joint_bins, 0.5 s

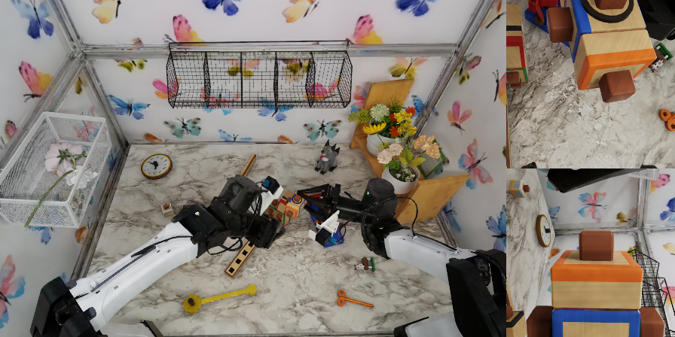R joints 13 84 38 41 -54 -90, 327 -66 228, 34 94 -6, 8 4 100, 31. L joints -45 78 66 -33 13 -10, 250 12 219, 35 -63 -69, -70 -67 26, 53. Camera -120 62 867, 65 0 -76, -1 -100 0

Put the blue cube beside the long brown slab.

149 136 87 187 183 199 41 128 128 129 127 127 128 145
